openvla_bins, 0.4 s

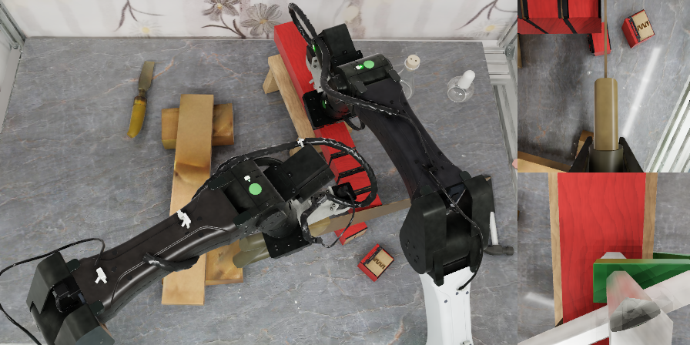R 127 -116 958, -10 9 99, 95 -30 12, 50. L 57 97 814, 29 31 90, 30 87 -40, 25. Camera 958, -1 -40 -92

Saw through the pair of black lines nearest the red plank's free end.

128 128 128 128 128 128 24 127 110 96 129 129 130 38
